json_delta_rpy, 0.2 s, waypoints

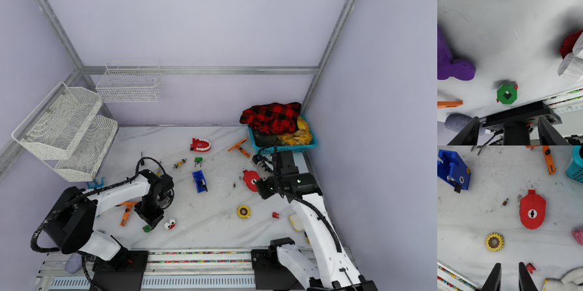R 225 -236 220, 44 24 -87, 49 -87 0, 18. L 134 217 66, -29 25 -92, -63 -78 -1, 61. Camera -105 -70 883, 62 -1 -79, -1 -100 1

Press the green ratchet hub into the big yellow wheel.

{"left": {"position": {"x": -3.8, "y": 4.9, "z": -13.6}, "rotation": {"roll": -0.4, "pitch": 0.4, "yaw": 0.4}, "grip": 0.68}}
